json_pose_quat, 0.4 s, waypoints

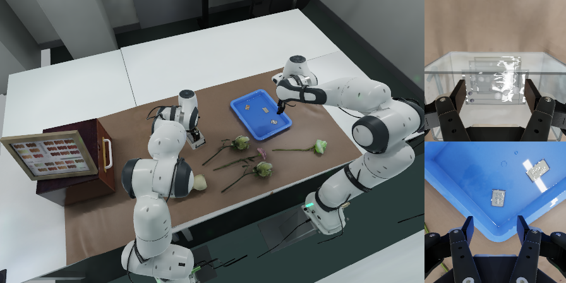R 514 -392 136, -1 -1 -100, 84 -54 -1, 58. L 576 112 42, -1 1 -100, 98 22 -1, 73. Camera -121 250 1150, 48 -18 -86, -35 -94 0
{"right": {"position": [0.514, -0.392, 0.136], "rotation": [0.001, -0.878, -0.478, 0.007], "gripper": 0.058}, "left": {"position": [0.576, 0.112, 0.042], "rotation": [0.006, -0.625, -0.781, 0.001], "gripper": 0.073}}

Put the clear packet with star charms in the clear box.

{"right": {"rotation": [0.001, -0.879, -0.477, 0.007]}, "left": {"position": [0.579, 0.110, 0.039], "rotation": [0.004, -0.625, -0.781, 0.003], "gripper": 0.083}}
